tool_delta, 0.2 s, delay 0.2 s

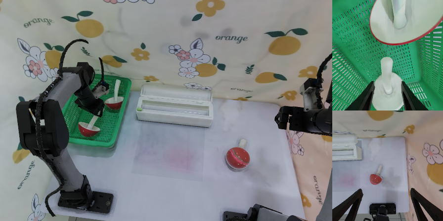R 386 549 295, 6 88 47, 99 1 -14, 93. L -310 776 459, 1 100 -1, 88 -1 -48, 51. Camera 864, 0 86 52, 100 0 0

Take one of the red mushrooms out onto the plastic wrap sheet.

L498499523500500500499
